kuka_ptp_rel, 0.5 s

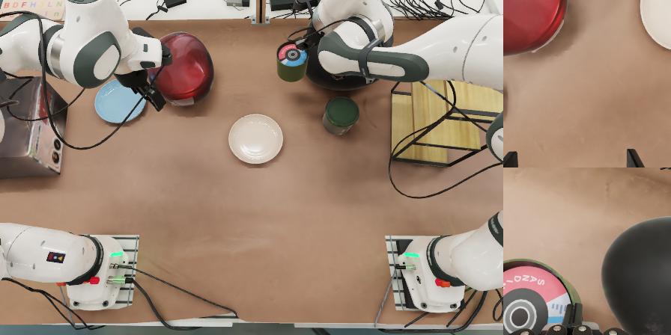R joints 20 22 13 -100 -14 142 21, 636 -144 247, 32 13 -94, 34 -94 -1, 3. L joints -8 -16 -16 -133 -4 117 17, 416 324 301, 0 1 -100, -64 -77 0, 88. Camera -37 23 1038, 32 1 -95, 0 -100 -2

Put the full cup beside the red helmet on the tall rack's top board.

R: PTP_REL {A1 -4.81, A2 -13.49, A3 -0.32, A4 -9.99, A5 9.19, A6 -2.36, A7 -10.45}
R: GRIP(0.2)
L: GRIP(88.6)
